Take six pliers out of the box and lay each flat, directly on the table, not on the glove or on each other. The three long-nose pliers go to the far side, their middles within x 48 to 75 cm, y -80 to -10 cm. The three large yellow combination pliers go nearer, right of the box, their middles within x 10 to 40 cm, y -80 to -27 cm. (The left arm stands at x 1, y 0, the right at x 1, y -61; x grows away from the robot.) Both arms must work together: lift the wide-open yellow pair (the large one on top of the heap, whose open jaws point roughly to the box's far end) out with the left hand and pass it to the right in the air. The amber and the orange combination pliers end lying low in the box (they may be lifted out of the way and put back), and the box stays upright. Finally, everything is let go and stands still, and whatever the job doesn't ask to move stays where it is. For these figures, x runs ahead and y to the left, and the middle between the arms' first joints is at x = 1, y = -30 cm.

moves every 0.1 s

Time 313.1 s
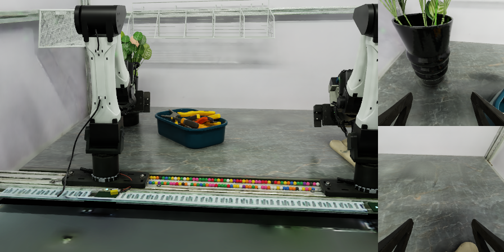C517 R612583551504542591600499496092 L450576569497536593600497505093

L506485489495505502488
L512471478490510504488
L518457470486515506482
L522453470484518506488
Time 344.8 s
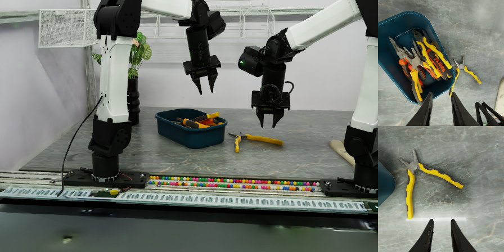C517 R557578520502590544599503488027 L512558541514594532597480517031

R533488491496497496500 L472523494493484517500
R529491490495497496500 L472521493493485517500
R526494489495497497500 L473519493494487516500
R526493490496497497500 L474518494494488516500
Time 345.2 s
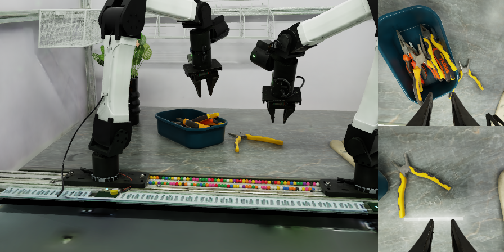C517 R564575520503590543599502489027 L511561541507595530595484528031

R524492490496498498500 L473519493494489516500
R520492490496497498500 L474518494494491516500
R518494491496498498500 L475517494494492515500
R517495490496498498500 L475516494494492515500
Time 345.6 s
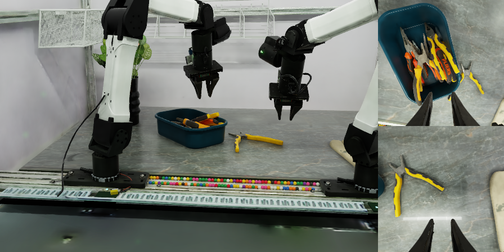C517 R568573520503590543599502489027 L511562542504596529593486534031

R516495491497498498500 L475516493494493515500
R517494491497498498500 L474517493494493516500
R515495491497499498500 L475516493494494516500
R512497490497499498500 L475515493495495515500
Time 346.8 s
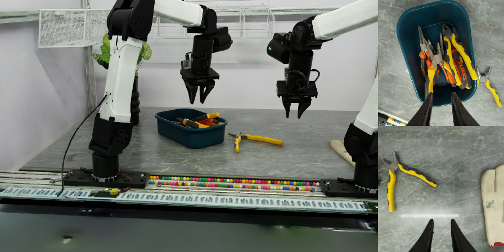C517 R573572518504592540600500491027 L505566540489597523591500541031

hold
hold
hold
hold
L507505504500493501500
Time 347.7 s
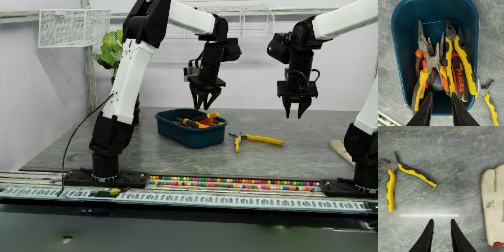C517 R573572518504592540600500491027 L509572543480596518581506558031

L512504508502480503500
L505502504501486502500
L501500501501491502500
L499499498501496501500
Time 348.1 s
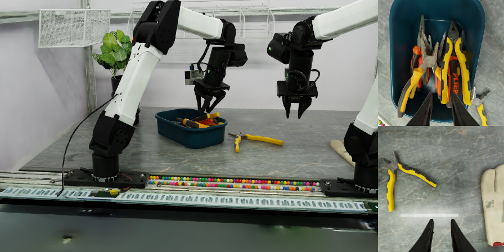C517 R573572518504592540600500491027 L511575545475596516572508568031

L500499499
L501501500
L501503500
L501505500
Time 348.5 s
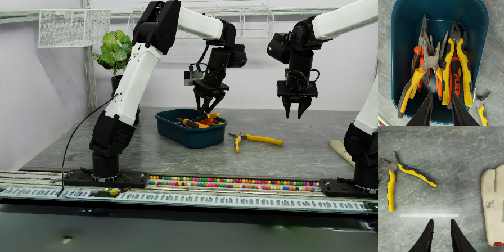C517 R573572518504592540600500491027 L511575545474595515572508569031

L501507501
L501508502
L501509502
L500508503
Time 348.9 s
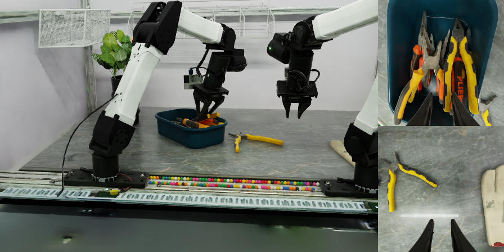C517 R573572518503592540600500491027 L510578544473595515572509569031

L500507503
L500504502
L500503501
L500504501502500498495
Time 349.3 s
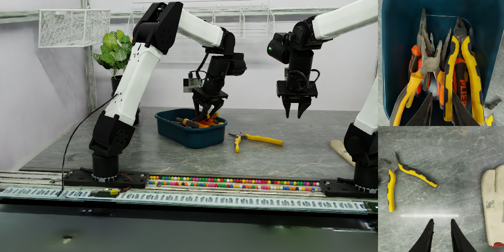C517 R573572518503592540600500491027 L509581544473595515572509569030

L500504501501500498495
L500504500501500498495
L499505499
L499505499
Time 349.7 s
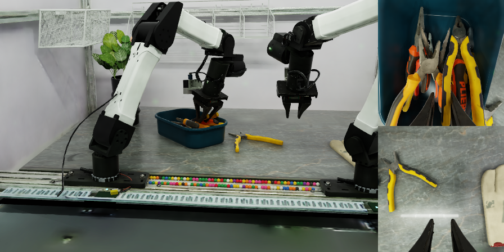C517 R573572518503592540600500491027 L510582545474595517572508569025

L499504498
L499503498
L499503498
L499503498
L499503498
L499503498
L499503498
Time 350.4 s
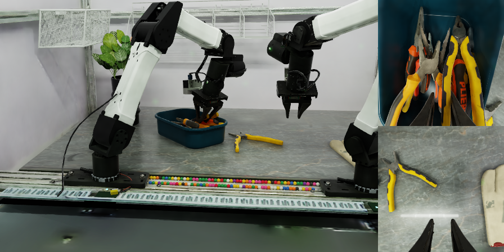C517 R573572518504592540600500491027 L510582545474595517572507569025

L499503498499500499476
L499503498499500499476
L495502494497500501489
L495502494497500501488
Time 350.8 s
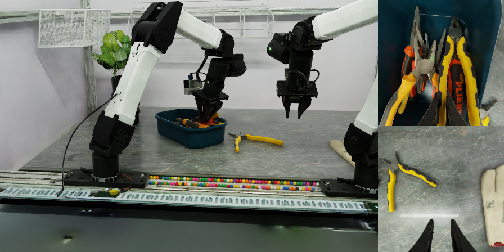C517 R573572518504592540600500491027 L511582546476595519572504570012

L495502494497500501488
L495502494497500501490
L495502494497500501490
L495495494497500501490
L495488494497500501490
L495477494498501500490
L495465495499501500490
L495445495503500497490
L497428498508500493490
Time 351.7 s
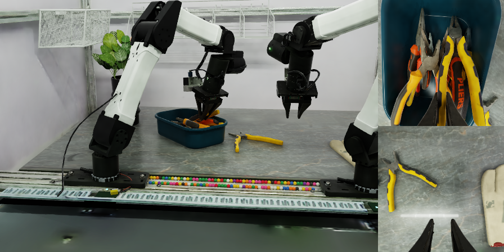C517 R573572518504592540600500491027 L510578544475595516572507569012

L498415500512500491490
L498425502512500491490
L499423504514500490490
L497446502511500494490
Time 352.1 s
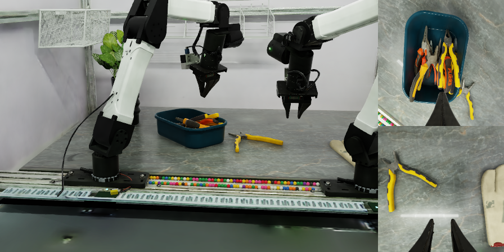C517 R573572518504592540600500491027 L510560545482595525572495570000

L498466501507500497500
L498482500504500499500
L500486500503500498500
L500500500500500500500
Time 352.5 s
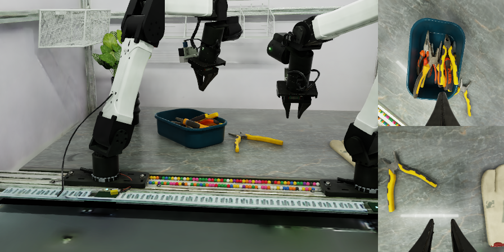C517 R573572518504592540600500491027 L509557545482595526571494570000

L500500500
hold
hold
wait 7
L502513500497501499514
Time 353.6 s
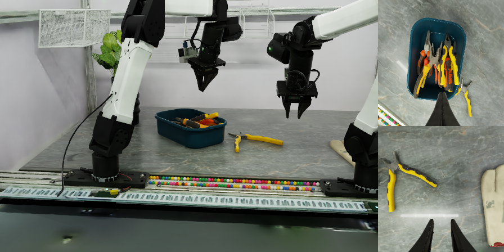C517 R573572518504592540600500491027 L509557544482595526571495570001

L504528499494502498514
L506540499491504497526
L509543500490505496515
L510531503493504495509
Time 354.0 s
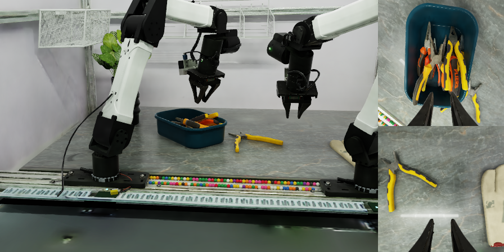C517 R573572518504592540600500491027 L508567543482596520573500569028

L510526503494503496500
L509523502495503497500
L506522502496502498500
L504522502496502499500
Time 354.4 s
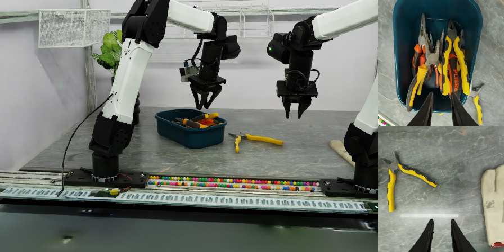C517 R573572518504592540600500491027 L510571543484597518574499567029

L503521502496501499500
L503520502497501499500
L502521502497501499500
L502521502497501499500
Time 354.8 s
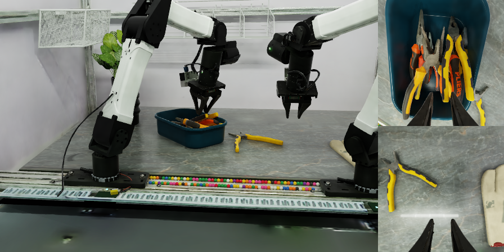C517 R573572518504592540600500491027 L509575544484597518574500567029

L502520502497501499500
L502519502497501499500
L501519501497501499500
L501519500497501499500
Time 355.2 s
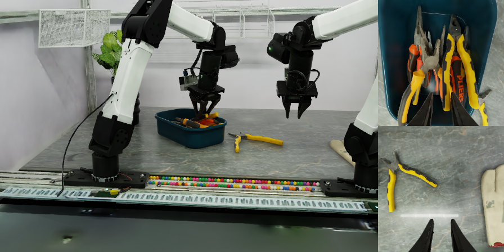C517 R573572518504592540600500491027 L509578544485597518574499567029

L502516500497501499500
L502515501497501499496
L502515501497501499500
L501514500497501499500
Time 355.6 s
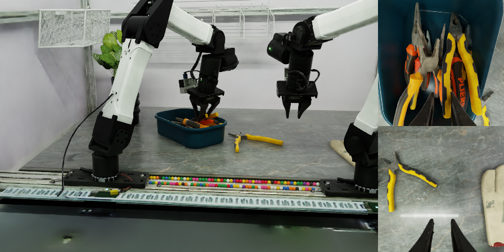C517 R573572518504592540600500491027 L509580544485597518574499567026

L501513499496501500500
L501511499496501500500
L501509499496501500500
L501509499496501500500
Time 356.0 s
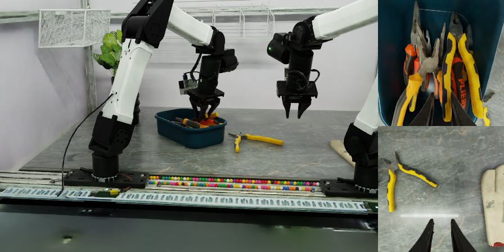C517 R573572518504592540600500491027 L509581544485597518574499567025

L501509499496501500500
L500508499497501500500
L500504499
hold
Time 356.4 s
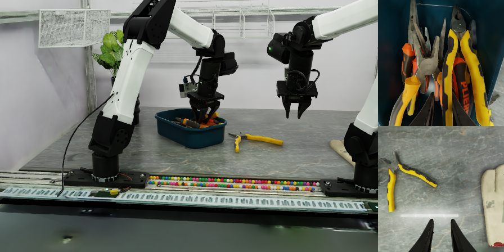C517 R573572518504592540600500491027 L509583544485598516574501567025

hold
hold
hold
L500500500500500500475
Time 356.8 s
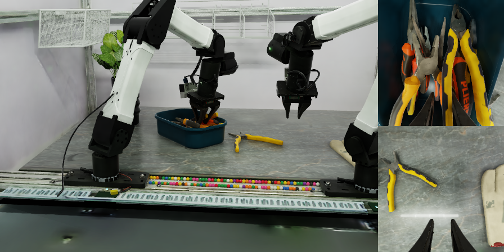C517 R573572518504592540600500491027 L510583544486598516575500567019

L500500500500500500475
L497500497499500501489
L497500497499500501489
L497500497499500501489
L497500497
L497500497
L497493497
L497486497
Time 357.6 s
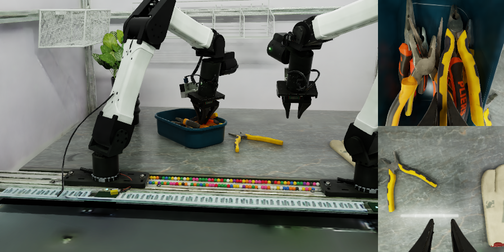C517 R573572518504592540600500491027 L510583545487598516575499566012

L498473498
L498460498501499500490
L500442501505499497490
L501430504509499495490
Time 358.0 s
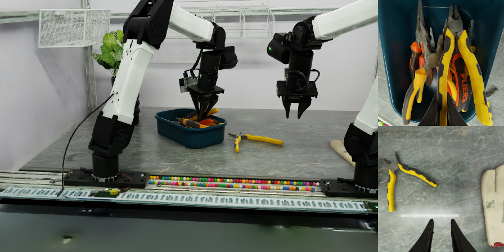C517 R573572518504592540600500491027 L509577542484598511575504566012

L502418507512499493490
L503430508513499493490
L503427508514499492490
L501447505511499494490
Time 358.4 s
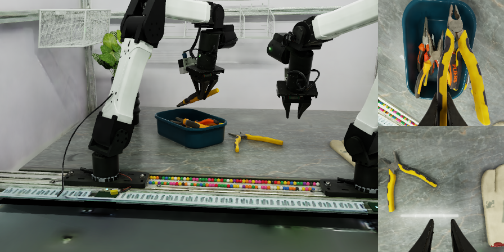C517 R573572518504592540600500491027 L509562543488598515575500566012

L502459507510498495490
L503471508510498495490
L504475508510499495490
L506475510511499494490
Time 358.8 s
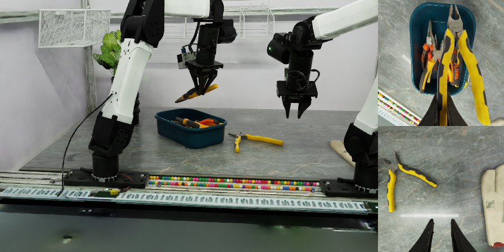C517 R573572518504592540600500491027 L508559542487598513575501566012

L506475511512499494490
L506475512511498494490
L505478511510499495490
L504486509508499497490
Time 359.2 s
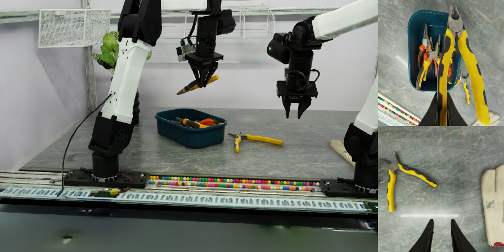C517 R573572518504592540600500491027 L509553544492597521574492567012

L501497505504500500490
L501504502
L501506500
L501506500
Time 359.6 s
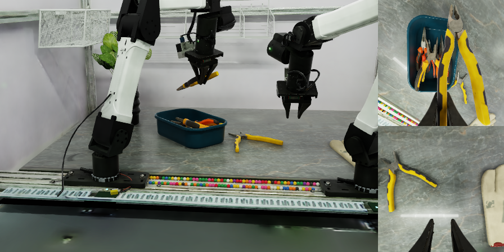C517 R573572518504592540600500491027 L509552544492597524574490567012

L500506500
L500506500
L499506500
L499506500
L499506499
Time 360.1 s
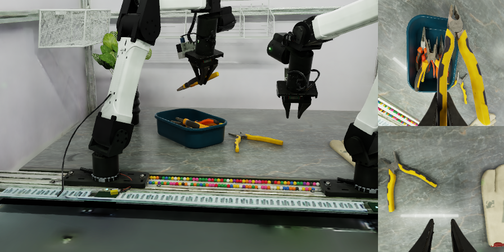C517 R573572518504592540600500491027 L509552544492597524574490567012

L500504500
L500503500
L500503500
L500502500
L500502500
hold
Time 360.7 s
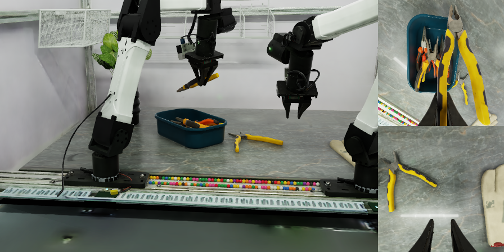C517 R573572518504592540600500491027 L509553544491597523574491567012

hold
hold
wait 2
R496493506501500508506 L508491500504502493490
R492486511502500516506 L516482501507504486490
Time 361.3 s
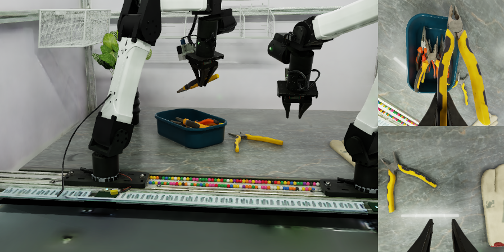C517 R574572518503592539599502489031 L509554545492597523574491567012

R486479516503500524508 L523473501510506480490
R479472519505497528505 L529461499513508474490
R474467521507496531508 L532456499515509470490
R472465522508495532506 L534457499515510469490
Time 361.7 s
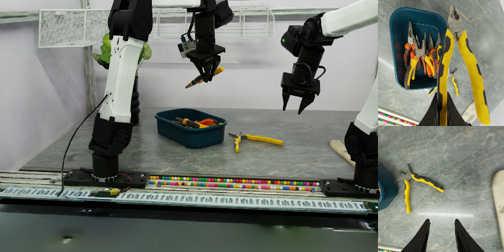C517 R572568523484590540596524485041 L514549544509594532574473562012

R472464521508494533508 L534465501515510468490
R472462521508494533506 L535470503515510468490
R471460521509494533508 L535473505516511467490
R470458522510494533506 L536469508518511465490
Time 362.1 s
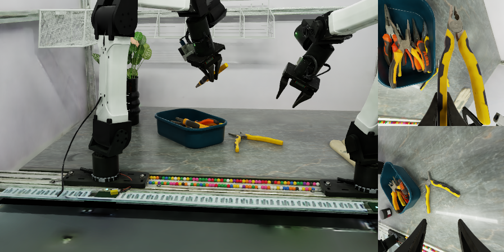C517 R568562529461581543586549485051 L518549542529588537570454554012

R471458522510495534508 L538463510520511464490
R472457522509495534506 L537457512522511463490
R473459521509495534508 L538453513523511461490
R474461520508495533505 L538450512524512460490
